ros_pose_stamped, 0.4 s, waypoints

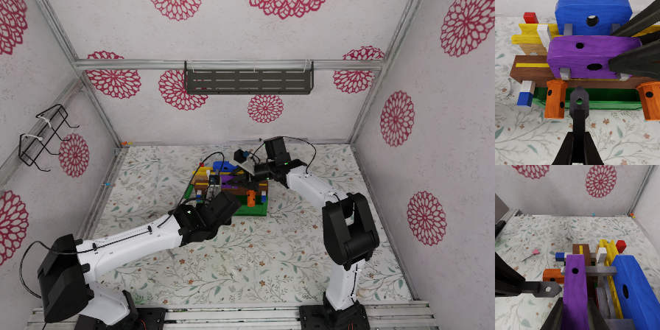R 377 2 215, 5 93 -36, 100 -4 3, 22. L 297 44 183, 75 -4 -66, -5 -100 0, 11. Camera -117 -51 881, 64 0 -77, -1 -100 -1
right_pose: {position: {x: 0.3774, y: 0.0022, z: 0.2146}, orientation: {x: -0.590, y: -0.577, z: -0.416, w: 0.382}}
right_gripper: {position: 0.0219}
left_pose: {position: {x: 0.2972, y: 0.0441, z: 0.1826}, orientation: {x: 0.912, y: -0.020, z: 0.410, w: 0.011}}
left_gripper: {position: 0.0115}

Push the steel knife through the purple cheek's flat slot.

right_pose: {position: {x: 0.3777, y: 0.0025, z: 0.2146}, orientation: {x: -0.588, y: -0.578, z: -0.418, w: 0.382}}
right_gripper: {position: 0.0000}
left_pose: {position: {x: 0.2998, y: 0.0455, z: 0.1829}, orientation: {x: 0.912, y: -0.019, z: 0.410, w: 0.014}}
left_gripper: {position: 0.0000}
